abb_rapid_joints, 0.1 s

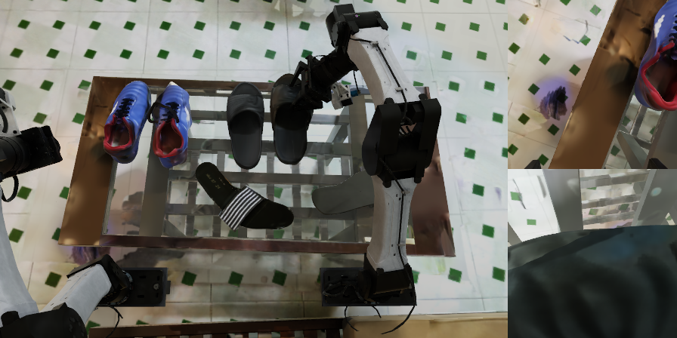R joints 8 135 121 -79 -37 102, 429 -116 98, -12 59 -80, -98 3 17, 61. L joints 26 67 70 -67 2 5, 242 389 218, 41 15 -90, 34 -94 0, 67. Camera -7 -10 850, 32 -1 -95, 0 -100 1
T_ROB_R: MoveAbsJ [7.8,135.0,121.0,-78.8,-37.0,102.1], vmax, fine, tool0;
T_ROB_R: g_MoveTo 61.1;
T_ROB_L: MoveAbsJ [25.9,67.2,69.9,-67.0,2.5,5.3], vmax, fine, tool0;
T_ROB_L: g_MoveTo 67.3;

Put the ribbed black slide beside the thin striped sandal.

T_ROB_R: MoveAbsJ [7.8,135.0,120.5,-78.4,-36.8,102.0], vmax, fine, tool0;
T_ROB_R: g_MoveTo 20.9;
T_ROB_L: g_MoveTo 68.0;
